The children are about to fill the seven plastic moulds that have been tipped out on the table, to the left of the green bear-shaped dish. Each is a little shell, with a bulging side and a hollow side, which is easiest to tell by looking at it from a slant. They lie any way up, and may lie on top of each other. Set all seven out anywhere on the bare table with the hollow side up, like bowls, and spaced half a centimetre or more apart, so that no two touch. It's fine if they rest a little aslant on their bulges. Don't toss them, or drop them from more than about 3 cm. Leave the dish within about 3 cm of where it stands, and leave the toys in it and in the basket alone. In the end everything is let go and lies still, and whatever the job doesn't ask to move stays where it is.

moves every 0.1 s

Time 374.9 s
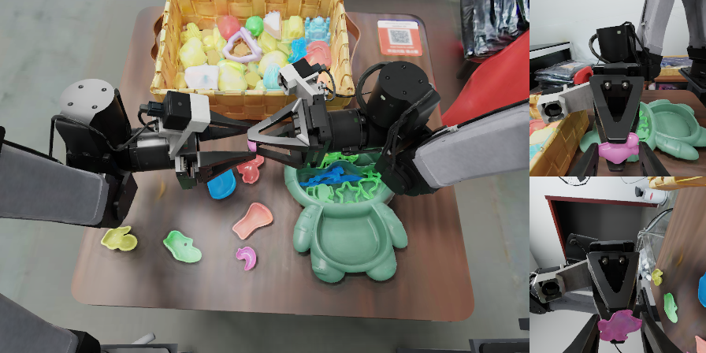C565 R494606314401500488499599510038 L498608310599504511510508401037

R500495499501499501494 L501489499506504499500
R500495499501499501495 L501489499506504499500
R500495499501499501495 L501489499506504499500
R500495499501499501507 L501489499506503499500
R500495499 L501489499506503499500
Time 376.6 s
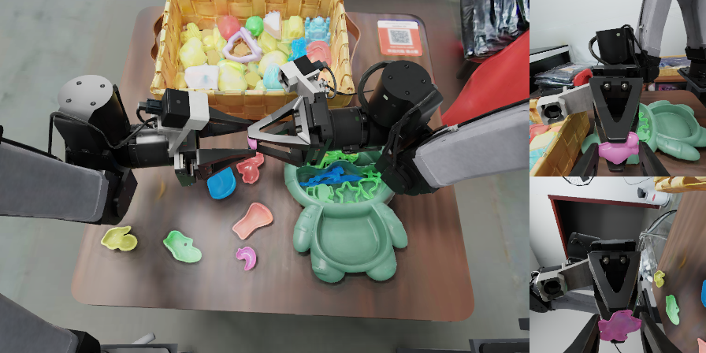C565 R495604314401499489497599512038 L498606311600503509509510401037

R500501498 L501495498503501499500
L501495498503501500500
L501495498503501500500
L501495498503501500500
R500501498 L501496499
R500502499 L501496499
L501496499
L501496499
R500502499 L501496499
L501496499
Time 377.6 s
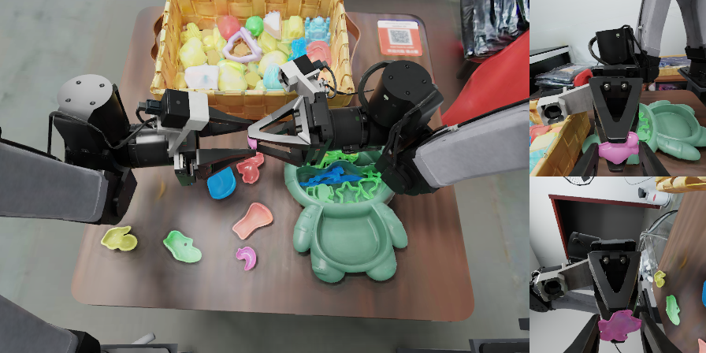C565 R495604314401498488497599512038 L498606311600503509509511401037

R500502499 L501496499
L501496499502501499516
L501496499502501499516
L500497499501501499511
hold
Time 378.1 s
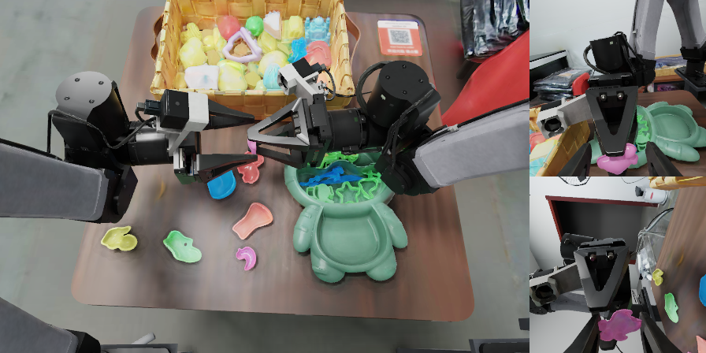C565 R494605314401500488499600510038 L498604310600502506506515401051

R500497500 L498503502
R500496500 L498503503498497500500
R500496500 L498503503498497500500
R500496500 L498504504497497500500
R500496500 L483502502496495501500
R500496500 L467501500495492501500
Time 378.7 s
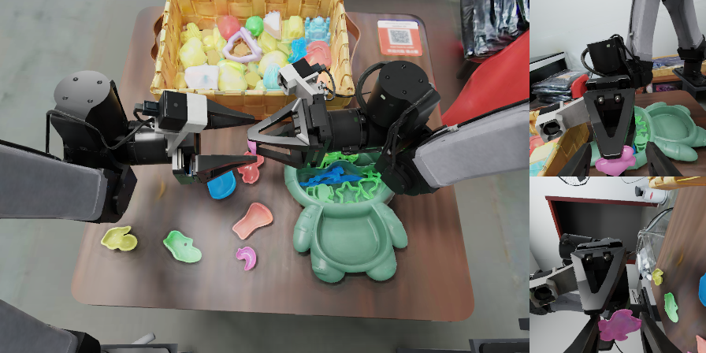C565 R494605314401500488499600510038 L497603309600501505505518402051

R495501496501501500500 L448499495488479505500
R489507492499502499500 L436504489479467509500
R480511490490507492500 L437511482470460512505
R473516492481512484500 L439521485463455514505
R473519497475518475500 L439536486453450516509
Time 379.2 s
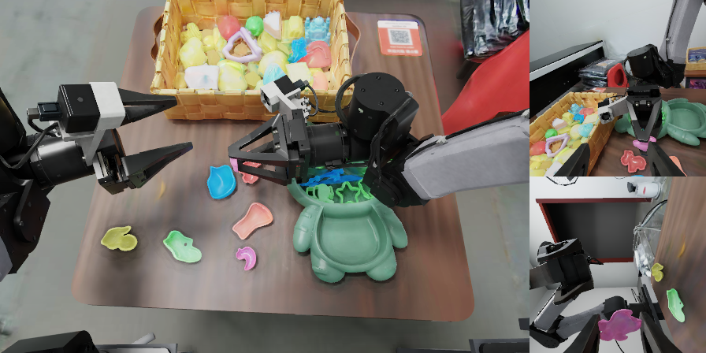C565 R487608307401507488507600501038 L477590306591510540538518409056

R475518501474522470500 L436538486449447518507
R479520506475524465500 L433531484448447521509
R482527508477525460500 L433529479447449523507
R487535506479525455500 L434534474445454522507
R492541503482524451500 L435539470444458521505
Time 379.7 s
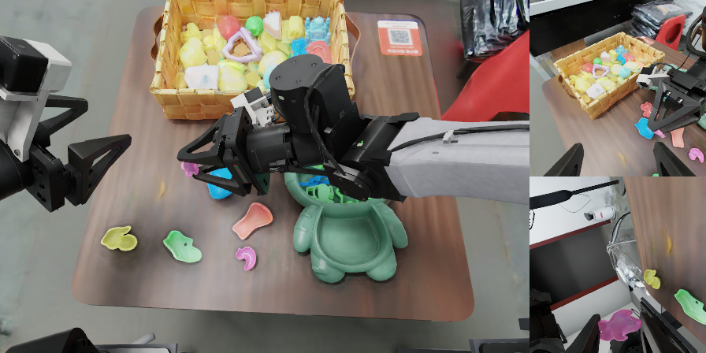C565 R473608306409542503540588474038 L457585304552549570579503439066

R497545500486522449500 L435538469446464519500
R501554499489520446500 L437533468449468518500
R507570498492518445500 L441528467455474515500
R515580496494516444500 L447522466461479514500
R521580495496513450500 L455519468468484511500
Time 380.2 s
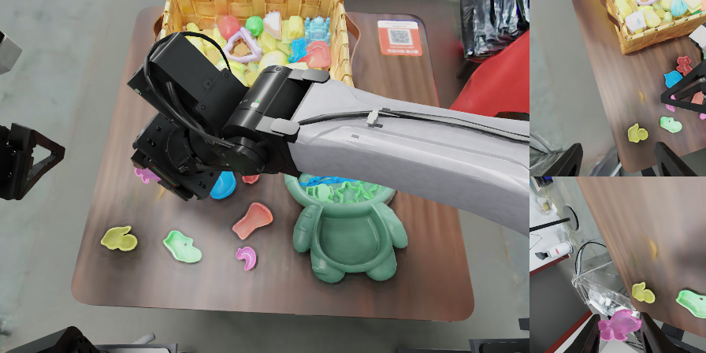C565 R461614305439578512570560462038 L437588299520584551595497467067

R522573496499511457500 L463515471473489508500
R526568498499509468500 L474515477479492505500
R527563501499507476500 L483516481483495503500
R526554503499506483500 L491515484487496502500
R521547506500505487500 L492514487489496501500
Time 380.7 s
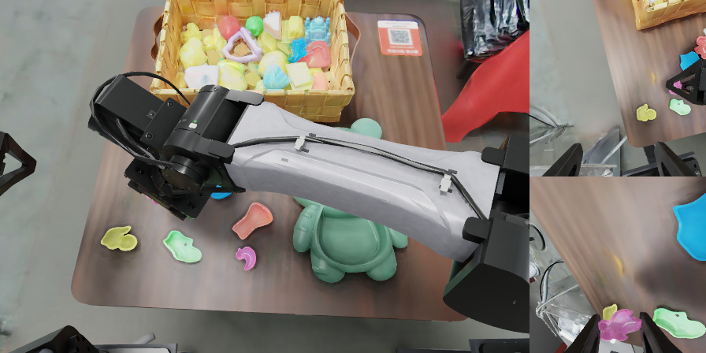C565 R463627303460590514581542459038 L431589295513590542596499472067

R519546505499505489500 L492513489490496501500
R515543506500505491500 L492512490491496501500
R512540506500505492500 L492512490491496501500
R510537508501504493500 L492512490491496501500
R509535508501504494500 L492512490491496501500
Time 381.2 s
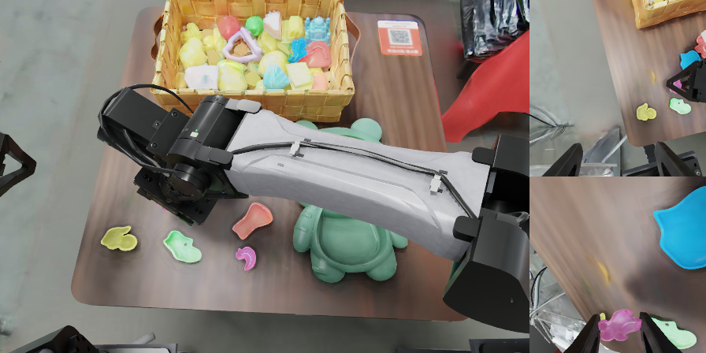C565 R465631302463592514582539458038 L431589295513590541596499472067

R510537507501504493500 L492512490491496501500
R511537507500504493516 L493511492491496500500
R510534507500504493516 L496509495493497500500
R510534507500504493510 L498506497496498500500
R511534507500504493500 L499502497
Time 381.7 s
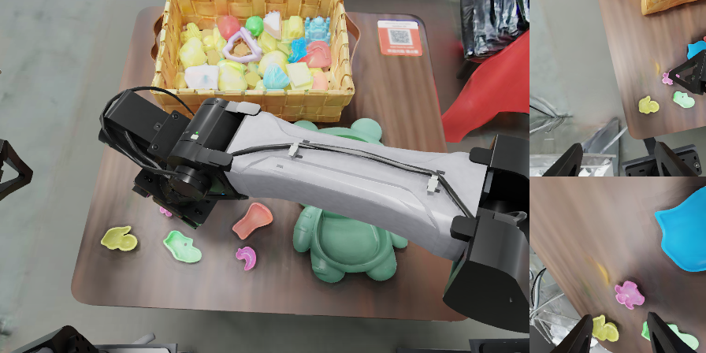C565 R464631303463592514582540458052 L429591293511593535597498475067

R511534506500504493500 L500502498
R511534506500504493500 L501502498
R511534506500504493500 L501502498
R511533506500504493500 L500502498
R511533506500504493500 L500502498
R511533506500504493500 L501502498
R511526506500504493500 L501502498
R511519506500504492500 L501502498
R511505506500504492500 L501502498
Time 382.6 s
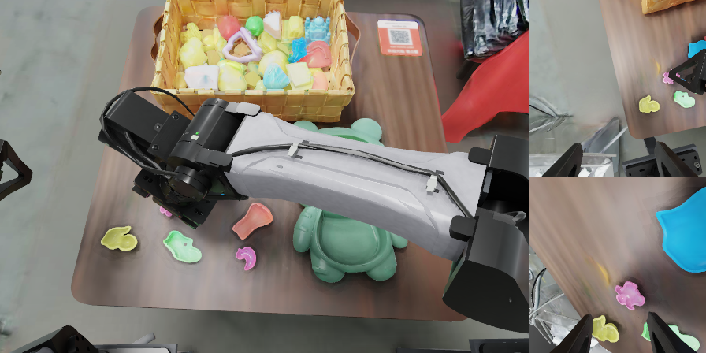C565 R464631303462591514581540458052 L429591293511593535597498475067

R511491506500504493500 L501502498
R523480505502501490500 L501502498
R537477503503498487500 L500502498
R565479502506493483500 L500502499
R584471503509488483500
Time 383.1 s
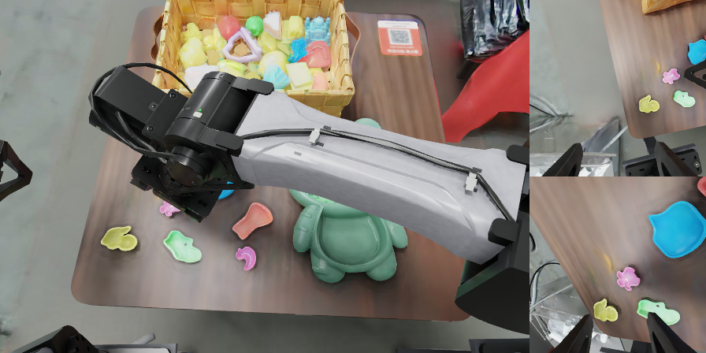C565 R471621301467593514586536463052 L429591293511593535597498475067

R598468504512483482507
R598470512515480483507
R599483512515476481510
R600494509513474478507
R599498506511473477508
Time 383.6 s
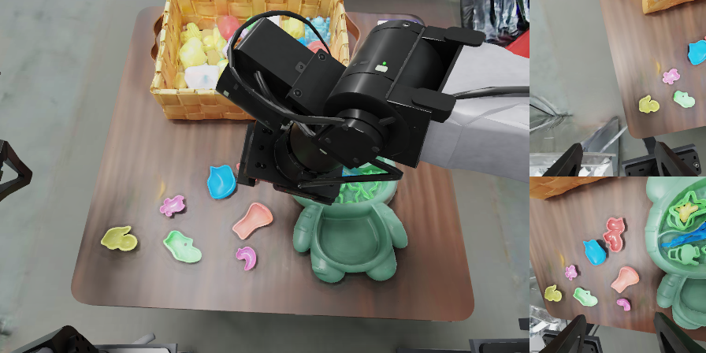C565 R502608301475595519595527488065 L429591293511593535597498475067

R598496506510473477505
R594495503508475478500
R589496501506477479500
R579498499503481481500
R571501498501484482500
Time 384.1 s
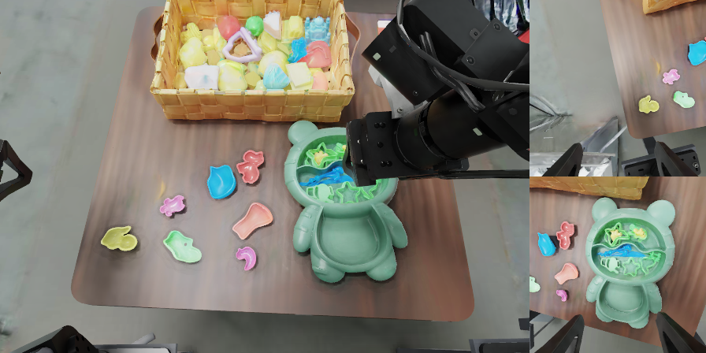C565 R535601302484595525598512519069 L429591292511593535597498476068

R560503497500488484500
R552505496499490486500
R538508495498493488500
R527510495498496490500
R518511495497498491500
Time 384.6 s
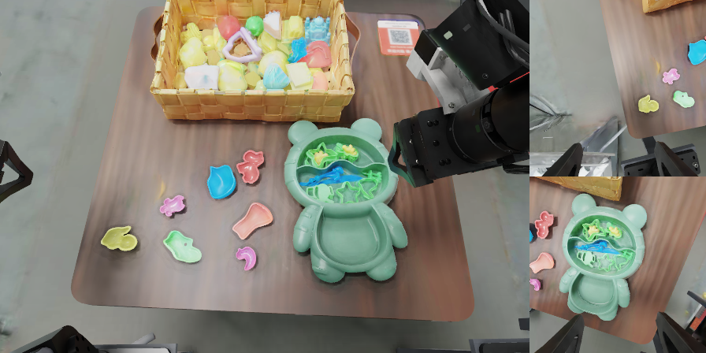C565 R545599303487596526596505529069 L429592292511593534597498476068

R517512495497500492500
R516511496497501492500
R516511496498501492500
R516511497498501492500
R515511497498501493500
R516511497498501493500
R515511497498501493500
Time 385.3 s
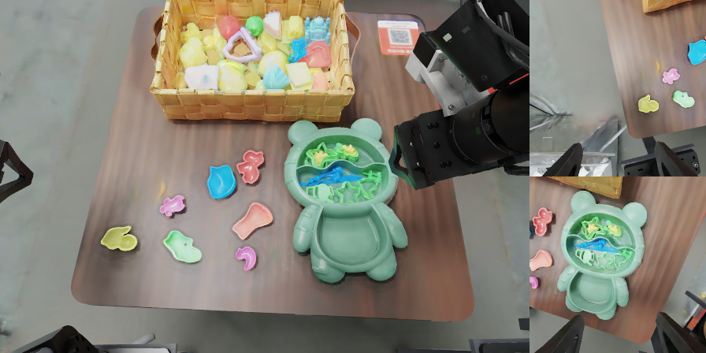C565 R546599302487596526595504530069 L429592292511593534597498476068

R515510497498502493500
R515510497498502493500
R515510497498502493500
R515510497498502493500
R515510497498502493500
R515510497498502493500
R514509497498502494500
R511506499499501495500
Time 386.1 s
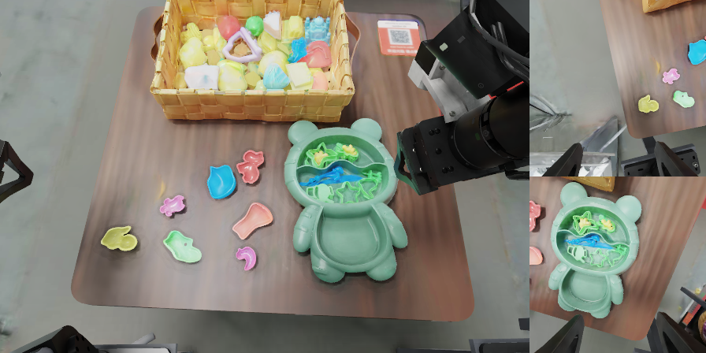C565 R548601301492597524596501529069 L429592292511593534597498476068

R507503500499501497500
R504501500
R503501500
R503501501
R502501501
R502501501
R502501501
R502501501
R502501501
R502501501
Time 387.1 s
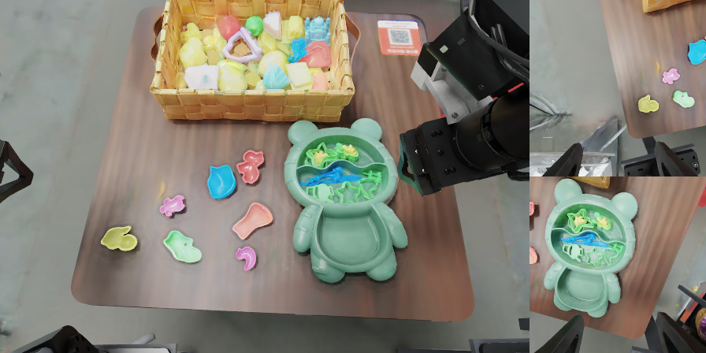C565 R549601301493597524596500529069 L429592292511593534597498476068

hold
hold
hold
hold
hold
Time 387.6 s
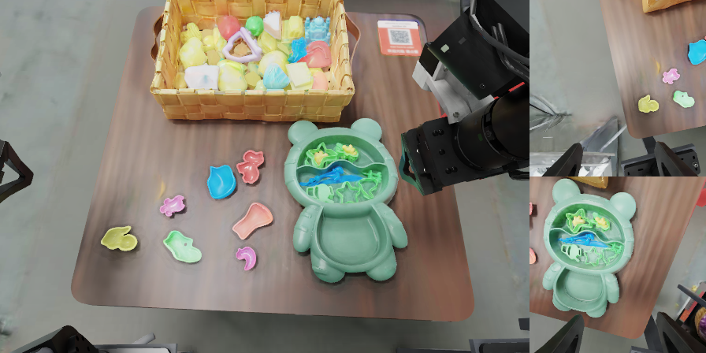C565 R550601301494597524596499529069 L429592292511593534597498476068

hold
hold
hold
hold
hold
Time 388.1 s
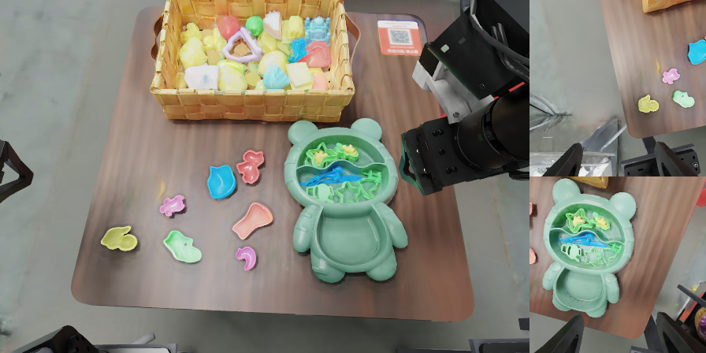C565 R550601301494597524596499529069 L429592292511593534597498476068

done
